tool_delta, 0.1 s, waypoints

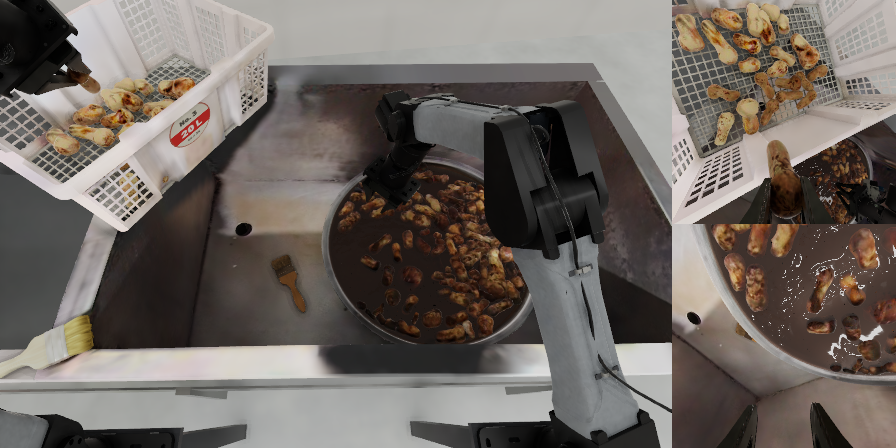R 97 642 391, -24 97 -8, 78 14 -61, 37. L -320 305 374, 0 86 51, 73 -35 59, 20. Camera 552, 1 88 47, 100 -1 0

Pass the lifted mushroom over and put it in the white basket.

R511523533493504509501 L519480547506496502499
